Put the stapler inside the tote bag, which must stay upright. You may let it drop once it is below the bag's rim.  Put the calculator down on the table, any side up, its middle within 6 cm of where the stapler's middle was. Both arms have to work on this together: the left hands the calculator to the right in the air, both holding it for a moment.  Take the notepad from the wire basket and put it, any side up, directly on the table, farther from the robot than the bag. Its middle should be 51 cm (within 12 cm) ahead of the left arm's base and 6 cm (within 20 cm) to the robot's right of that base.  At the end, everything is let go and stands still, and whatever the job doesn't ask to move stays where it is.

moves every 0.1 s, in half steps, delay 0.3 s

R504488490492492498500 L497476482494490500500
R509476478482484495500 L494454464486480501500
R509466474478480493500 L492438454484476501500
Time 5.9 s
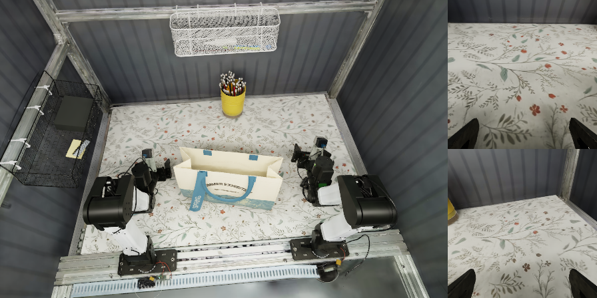C558 R585713385506522597599509492093 L429729379502540591600496500094

R505468474472476491500 L489442443478470499500
R497486472462470490500 L481468433466464498500
R497502468460472490500 L481480437464464498500
R498498460456468490500 L477476431462462496495
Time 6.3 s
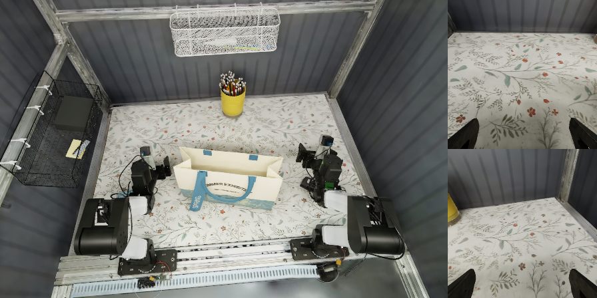C558 R588705382502525597600507496093 L430717375495540591600497507094

R496494452455464488500 L474476423458458494495
R496494460464470490500 L477488435464466494500
R494492452464466490500 L477486429462466492494
R495498444460464490500 L478492421458464490494
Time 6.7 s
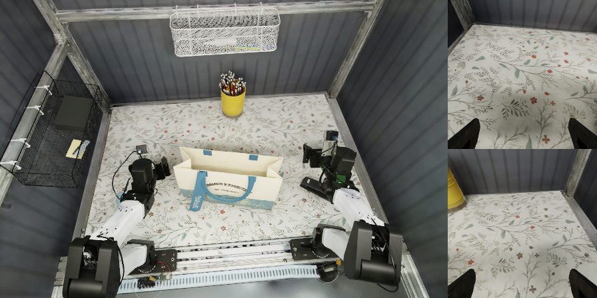C558 R590703379494539592600502505093 L429710368485550585598496520091

R505488436457462488495 L482482415457462486491
R503484432459458486495 L482474411459460484493
R502500424455456486493 L482482407457460484489
R498510416451456486500 L482490403455460482492
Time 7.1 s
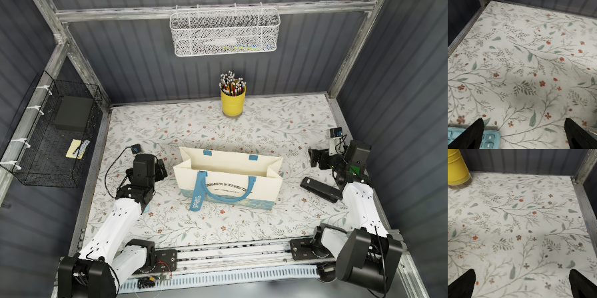C558 R594698373486556581598498518092 L428705359476566571593496536081

R500510414453456486494 L484494403453460482489
R500506412455456486500 L486494403453462480493
R502506414457458488494 L490494407455464480489
R500506422460462490495 L492494414461468482492
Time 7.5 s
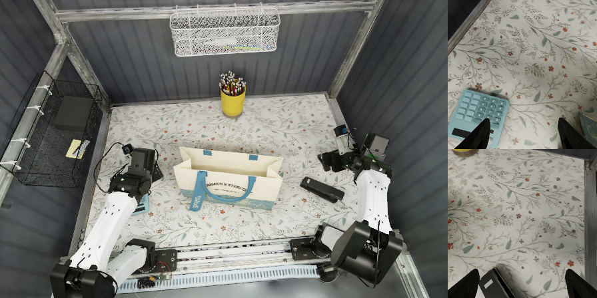C558 R598697364481574565594495534084 L426700349472580553585495552067

R499504430466466490500 L492496424465472484495
R496502448476476495500 L495498440474480489500
R498498454480480495500 L496498460482486493500
R500496462482484495500 L497498472490492496500
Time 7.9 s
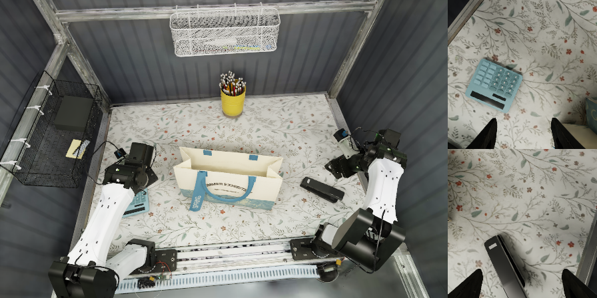C558 R600697355476585547587496550079 L426699339473590534577498564056

R504496466484486495500 L497496482494494498500
R503494468484486495500 L495494488496496500500
R503496468484488495500 L494492490
R503494468484488497500 L496494492
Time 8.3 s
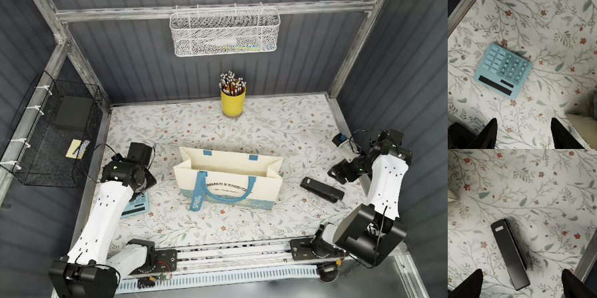C558 R601698351476589538582498557079 L426699335475593528574500567056

R503494470486490497500 L496496494
R501494476490492500500 L498498496
R499494482492494500500
R497494486494496502500
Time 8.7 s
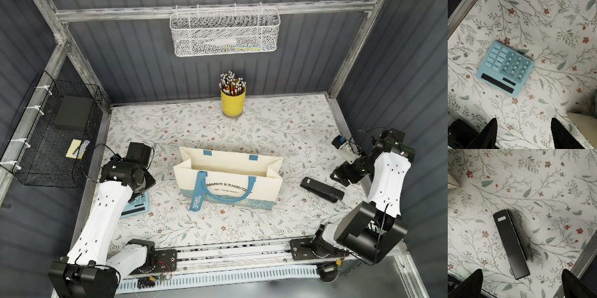C558 R602698348477592533580499560079 L426698334474593526573501568056

R496492490496496502500
R496492490
R496492492
R496494492
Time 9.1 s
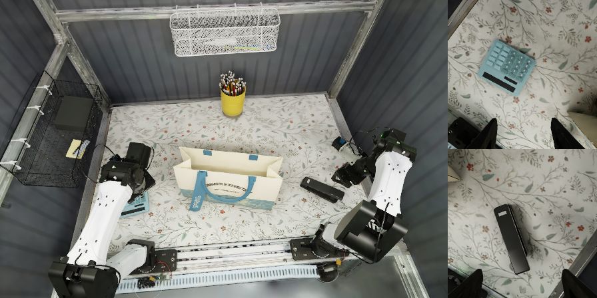C558 R602698347478593531578499562079 L425698334474593525573502569056

R496496494
R498498496
hold
hold
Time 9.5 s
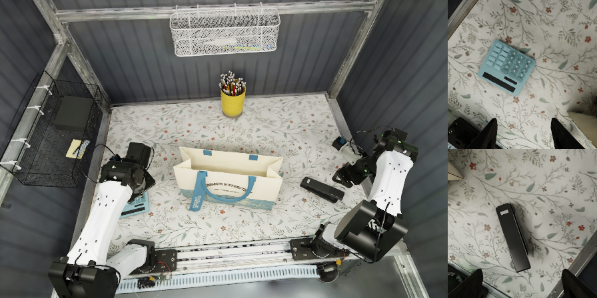C558 R602697346477593529578499563079 L425698334474593525573502569056

hold
hold
R490524506496492496500 L488524489504510502500
R480548507490484490500 L479550477506520502500
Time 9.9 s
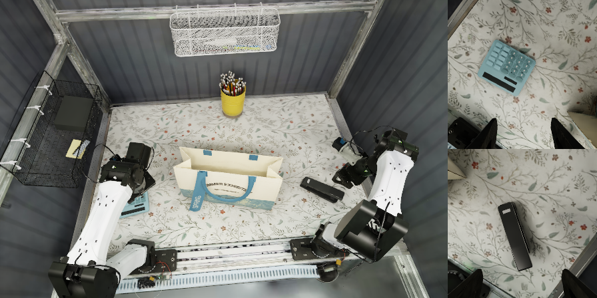C558 R602697346476593529577500563079 L425698334474593525573502569056

R474564507487478485500 L473568469506526504500
R472578507483476483500 L475578471504534504500
R480578509485476479500 L481580481506542504500
R482576509487480479500 L483578485506542502500
R482576509487480479500 L485576485508546502500
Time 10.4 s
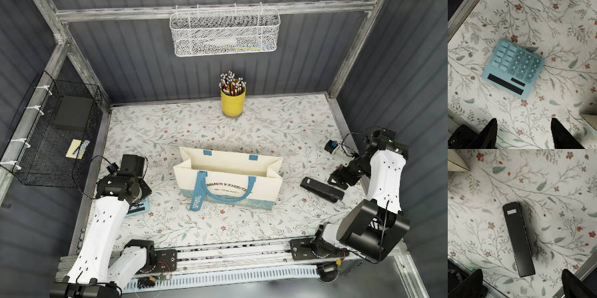C558 R598704346477595520570501572079 L421706328474592530577501564056

R483574511487480479500 L486572489510548502500
R483570511489480479500 L488570489510548502500
R492552508493488484500 L498548500508542502500
R500532504497496488500 L504540506508540502500
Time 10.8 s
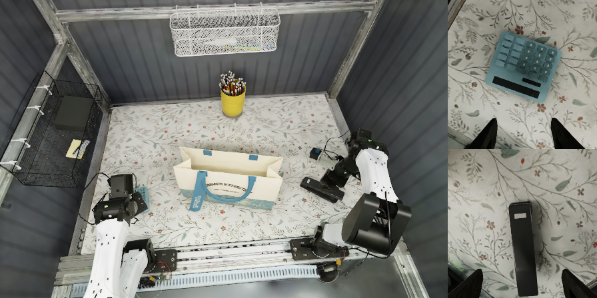C558 R594713347482598511560502580079 L416716322476591535584501555056

R504518502500502492500 L504536508508536500500
R502514498 L500540502508530500500
R498514494 L500536502506528500500
R496512492 L506528506508528500500
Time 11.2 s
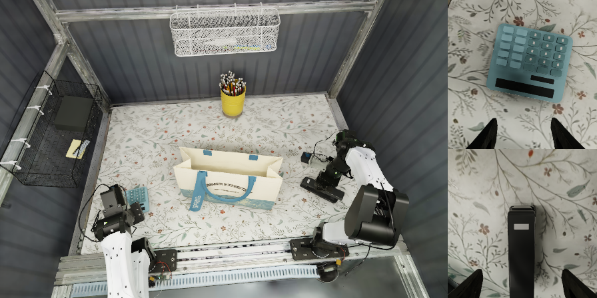C558 R592719349488599507553501585079 L413724319479589541590501543056

R496512492 L506524506508526500500
R496508494 L506522506508522498500
R498504498 L506524506506520498500
L506524506506520498500
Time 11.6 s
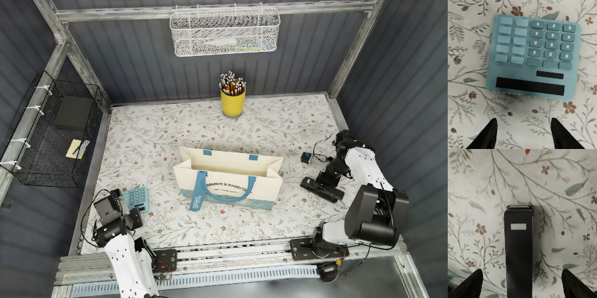C558 R592720349489599507554500584079 L412728317482589543593502536056

L506522506506518498500
L508516508506514498500
L510512510506512498500
L510510510506510496500
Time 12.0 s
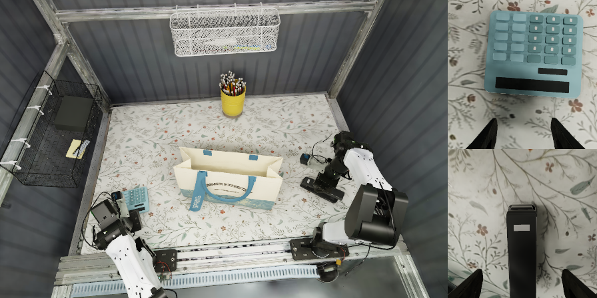C558 R592721348490599506554501584079 L411731316483588544595502531056

L510510510506510496500
L510510508506508496500
L508508506504506496500
L504504504
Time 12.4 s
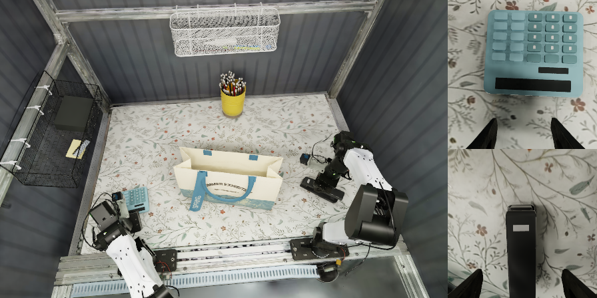C558 R592721348490599506554500584079 L411731316484588545596503529056

L500500504
hold
hold
L502504498
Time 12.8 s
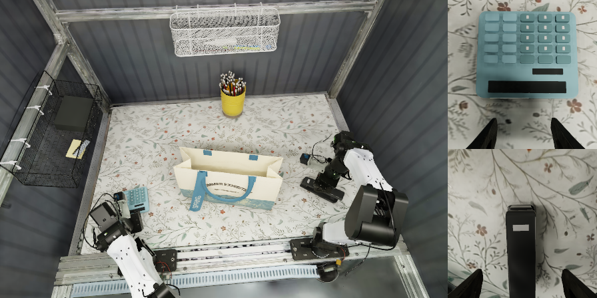C558 R592721348490599507554500584079 L412732317487587548597501526056

L500504498
hold
hold
hold
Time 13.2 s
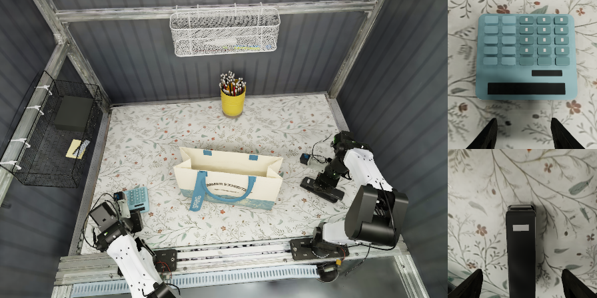C558 R592721348490599507554500584079 L412732318487587548597500525056

hold
L500506500
L502510502
L502514502
L500514502
L498514504
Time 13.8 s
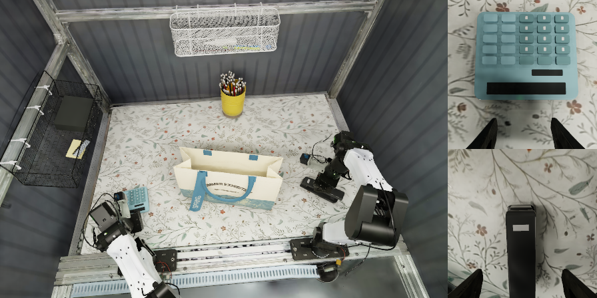C558 R592721348490599507554500584079 L412733317487587548597500525056

L498512504
L496514504
L496514502
L496512502
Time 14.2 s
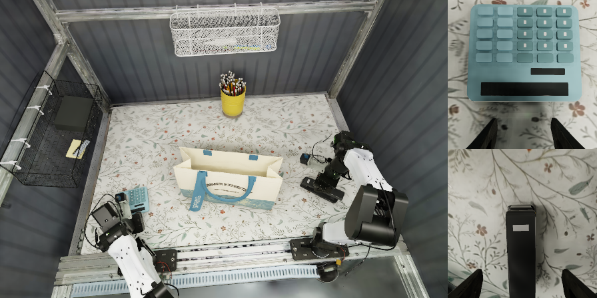C558 R592721348490599507554500584079 L413735318488587548597499525056

L496512502
L498516500
L500516496
L502522492
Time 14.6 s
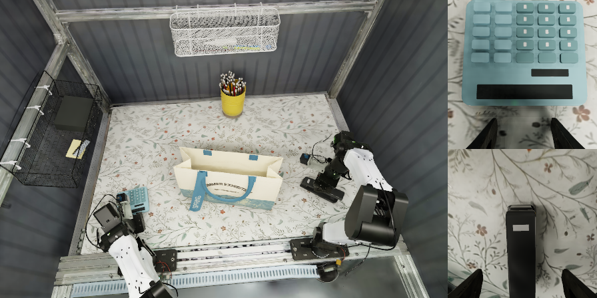C558 R592721348490599507554500584079 L412737318487586549597500525056

L507528488492500498500
L507530486492500498500
L500500500500500500500
L500500500500500500500
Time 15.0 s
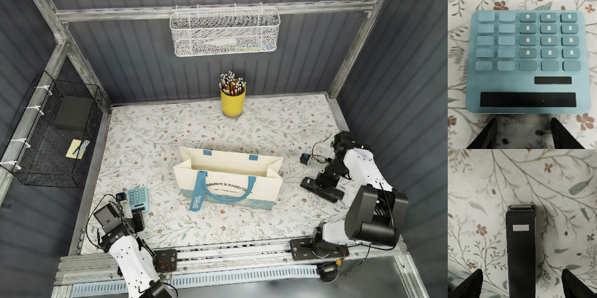C558 R592721348490599507554500584079 L411737320485584552597501525056

hold
hold
R499518514504500498500 L494496502492488498500
R501538528510502498500 L488490507486476497500
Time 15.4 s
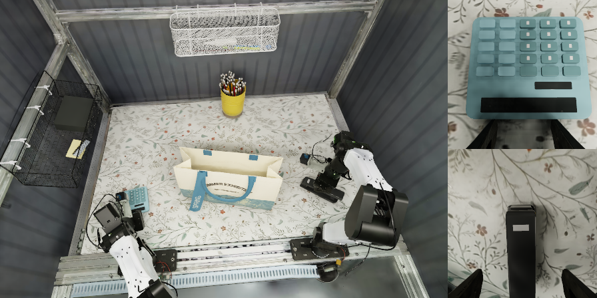C558 R592721348490599507554500584079 L411737321485583553597501525056

R499554530510502498500 L485488517488470497500
R499562530510502498500 L483484527496466500500
R497562528508502498495 L482482533504462502500
R497562524506502498495 L482482537508462502500
R495554514500502500495 L482482539508460502500
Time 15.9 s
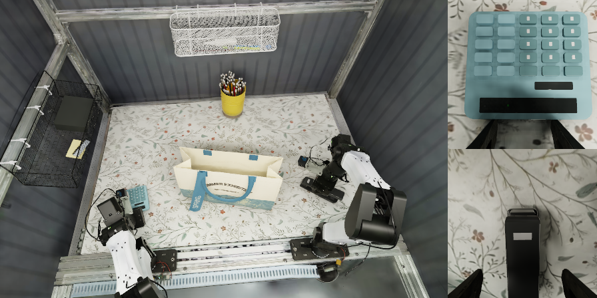C558 R591728348490599507554499584079 L411737323484587546595501532056

R496550502496500500500 L480480541510460502500
R498532502 L480480545510458502500
R502520504 L480480547510456504500
R504510510502502500460 L478482551510452504500
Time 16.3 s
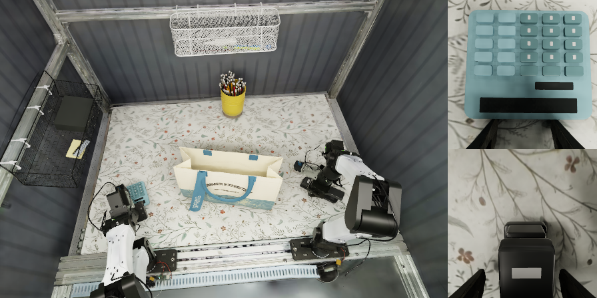C558 R590736348489599506553501585073 L411737328479587543590500544056

R502510506500502500460 L475482555510450504500
R502508504498502500460 L471482557510444504500
R502510502498502500462 L471486555508442502500
R502510502498502500462 L470490551504440502500
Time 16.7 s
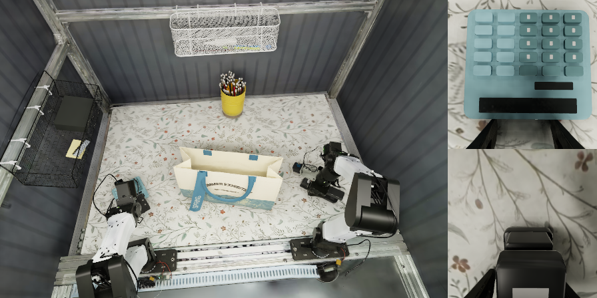C558 R590738349490599507553499585038 L411737334471588538581501559056

R502510502498502500462 L466492546502440504500
R500508498 L464492544502442504500
R500508498 L462494538500442506500
R499490484490502502490 L458494534498442506500
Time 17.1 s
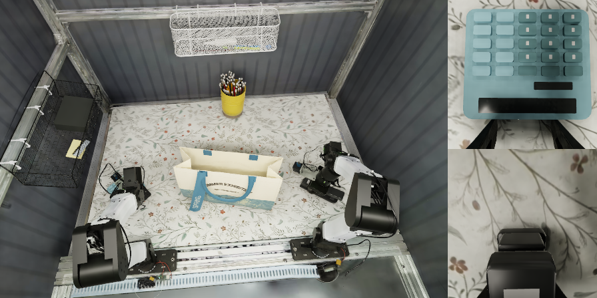C558 R590738349490599507553499585038 L408737343463588530564501577056

R495470470484502503490 L455494530496444506500
R495448472484502503490 L451494524494444506500
R497430482488502501490 L449494520494444506500
R500414498 L443494513494442506500
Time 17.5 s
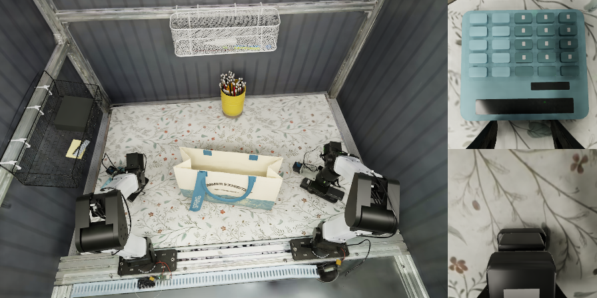C558 R589737348489599505553501585038 L403738352457588520543501590056

R502408504 L442494509492444506500
R502412504504500498490 L444494507492450506500
R502422504504500498490 L448494506492460506500
R502432504 L456494500492468508500
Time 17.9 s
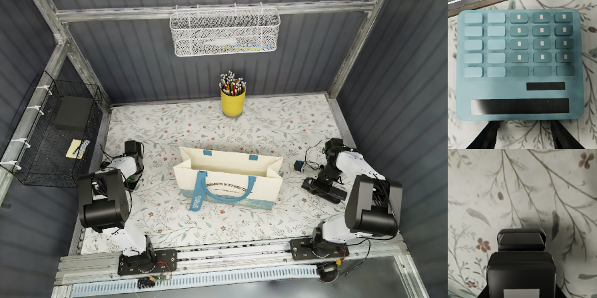C558 R589730346488599500553507584038 L397737358454588510522500598056

R502440506506500498490 L462494492492476508500
R502446508508500498490 L467494488492482508500
R504450510510500498490 L471494487492486506500
R503452512510500498490 L470494489492490506500
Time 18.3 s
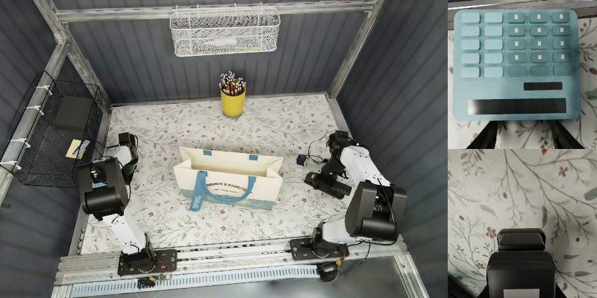C558 R589721347488599500553506584038 L391737363453588502504500600056

R503454514510500498490 L472494491492490506500
R503456514510500498490 L474494491492492506500
R503456514510500498490 L476496491492492506500
R503460512510500498490 L478496489492492506500
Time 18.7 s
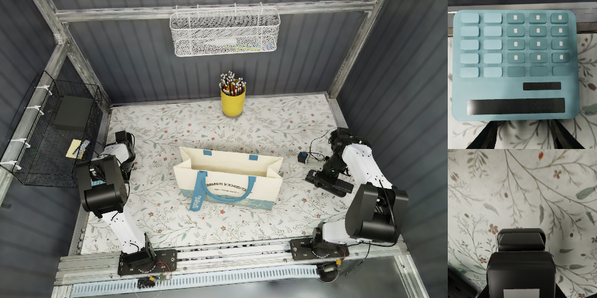C558 R589717347489599501553505585038 L388737364453588500498499600056

R504464510510500498490 L482496489492494506500
R502470510510500498490 L485494487492494506500
R502470508510500498490 L487494487490496506500
R504470510510500498490 L487494487490496506500
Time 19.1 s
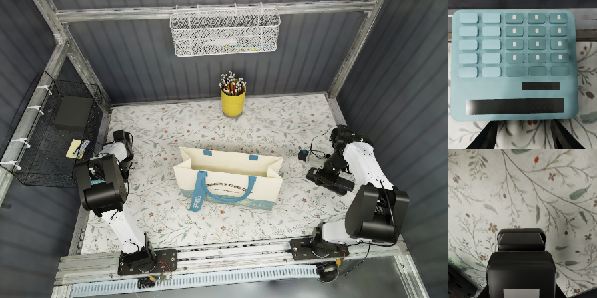C558 R589715348489599502553505585038 L386737364453588500496498600056

R504470510510500498490 L487496485492496506500
R502476510508500498490 L489496485492496506500
R502486506 L491496488494496506500
R500496502 L494498492
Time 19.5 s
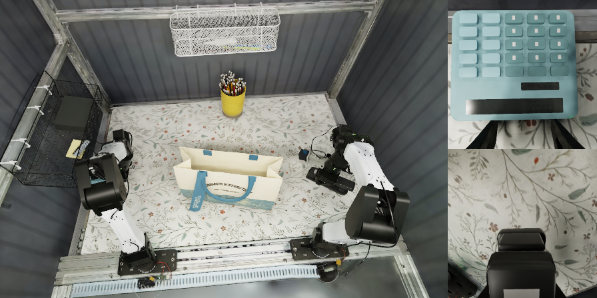C558 R590713349489599504553503585038 L386737364452588498496500600056

L498500496
hold
hold
hold
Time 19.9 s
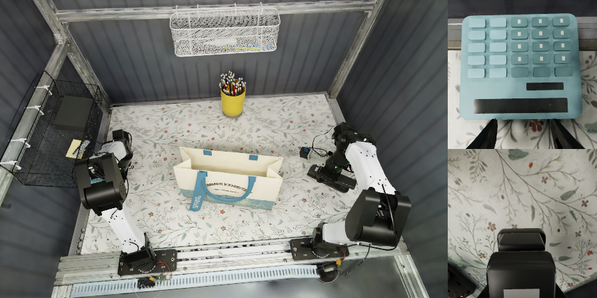C558 R590711349489599506553501585038 L384737363450587495494502600056

hold
R506472504512502499490 L496502504500504498500
R512442505522504497490 L490502506
R514422507528506497490 L486500507502506498500
R504412510528500497490 L482500507502506498500
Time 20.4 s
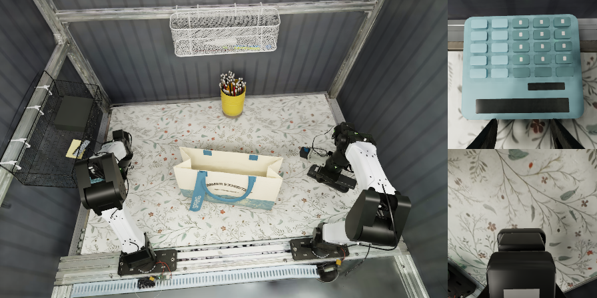C558 R590711349489599506553501585038 L384737363450586494493503600056

R493418512524494497490 L484500509504506498500
R483422515522488497490 L484500509504506498500
R469424519520482497490 L483500511504506496500
R455426522518478495490 L483500511504506496500
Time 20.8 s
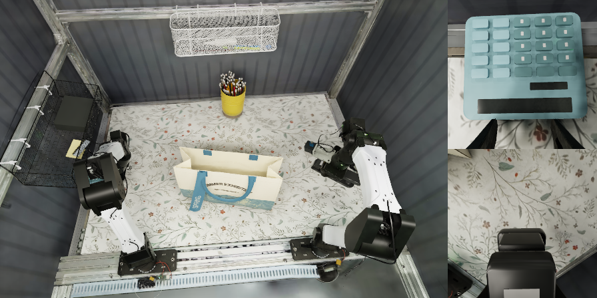C558 R591699351492598520554487583038 L382737362450586493494504600056

R449430524518476495490 L483500511504506496500
R445438521514478495490 L485502511506504496500
R443446523512482495490 L485502511506502496500
R441452525510484494490 L485502511506502496500
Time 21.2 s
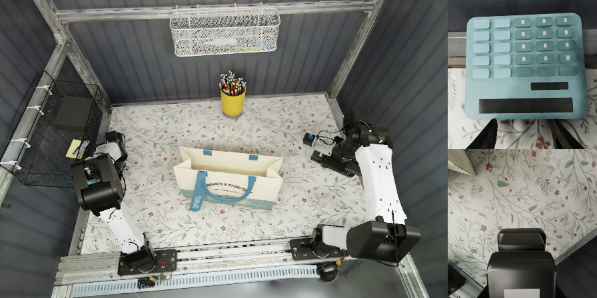C558 R585686354491595530546477586038 L379737361450586493494504600056

R435460527508486494490 L491502512504502496500
R433466527508488494490 L497500514504504496500
R431468527508490494490 L501500516506506496500
R429472525508494496490 L515490515504506502500
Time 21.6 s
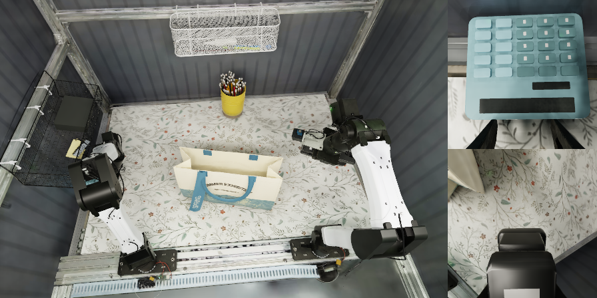C558 R572675356487593535531470590038 L376737360450586492492504600056

R427474523510496496490 L525482513504506510500
R425476523510498496490 L535474512503504516500
R421480520510500498490 L526470507503504522495
R419482522510502498490 L508468498503502528495
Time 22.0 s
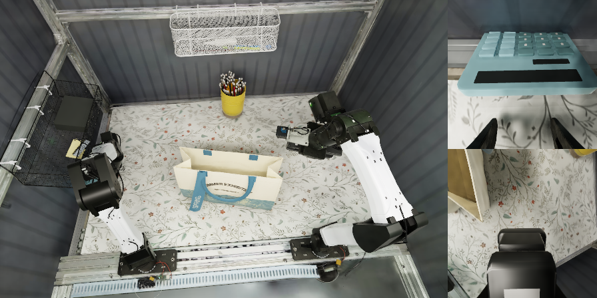C558 R561670357485592536522467592038 L376737360450586492492504600056

R419486520512504501490 L490464496505500532500
R417488518512508501490 L482460497506500536500
R417490518512510503490 L480456503508500538500
R413488518514510505490 L484456505508502538500
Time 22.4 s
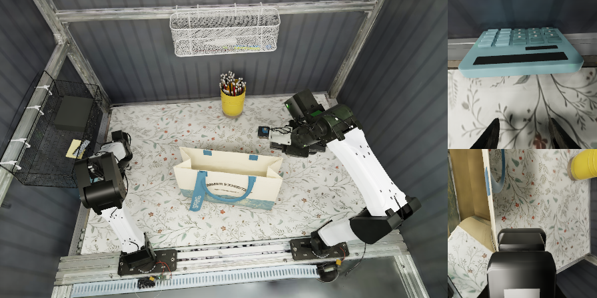C558 R545666356482591537514465593038 L379736361440580491494507600051

R413492516514512505490 L484456507508502538494
R411494514514514505490 L482456505508502538494
R409494514514516507490 L482454505508502538500
R409496514514518509490 L488462505485520527500
